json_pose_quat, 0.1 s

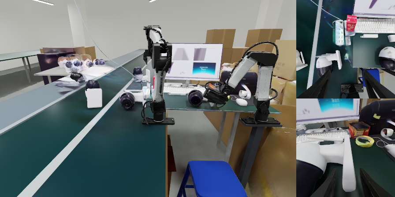R 227 -100 71, 95 -16 -28, -18 -98 -6, 53. L 278 349 312, 51 -1 -86, -3 -100 -1, 75. Camera -857 344 489, 93 3 -37, 3 -100 0
{"right": {"position": [0.227, -0.100, 0.071], "rotation": [0.029, 0.794, -0.092, 0.601], "gripper": 0.053}, "left": {"position": [0.278, 0.349, 0.312], "rotation": [0.002, -0.965, 0.019, -0.262], "gripper": 0.075}}

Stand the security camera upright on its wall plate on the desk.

{"right": {"position": [0.218, -0.098, 0.079], "rotation": [0.023, 0.792, -0.075, 0.605], "gripper": 0.054}, "left": {"position": [0.285, 0.363, 0.297], "rotation": [0.029, -0.953, 0.009, -0.300], "gripper": 0.054}}
